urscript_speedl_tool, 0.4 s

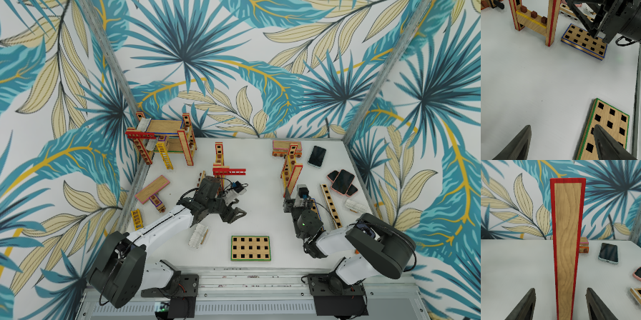R 234 743 438, -2 3 100, 100 -1 2, 53. L 9 758 363, 76 61 24, 44 -20 -87, 64. Camera 896, 1 78 62, 100 -2 0

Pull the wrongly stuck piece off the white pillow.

speedl(in_tool([-0.002, -0.001, -0.022, 0.05, 0.01, -0.01]), a=5) # right
rq_move(110) # right
speedl(in_tool([-0.112, -0.007, -0.119, 0.30, -0.66, -0.58]), a=5) # left
rq_move(78) # left
